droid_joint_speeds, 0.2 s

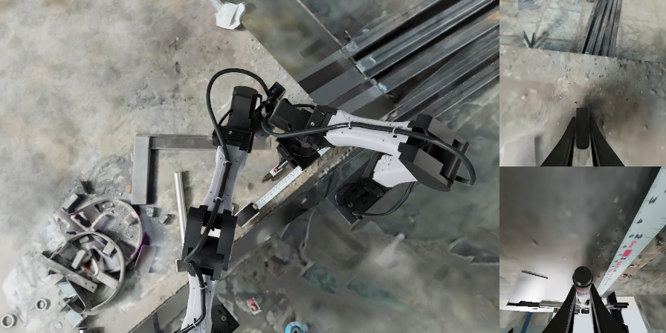R joints 22 80 38 -40 -19 114, 191 -161 24, 0 36 -93, -100 0 0, 17. L joints -53 142 110 -22 21 23, 321 -217 15, 6 -66 -75, -99 -12 2, 17. Camera 91 57 1210, 13 -12 -99, -66 -76 0

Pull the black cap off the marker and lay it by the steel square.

[0.00, -0.01, -0.01, 0.00, 0.03, 0.00, 0.67, 0.00, -0.04, -0.05, 0.03, 0.06, 0.02, 0.67]
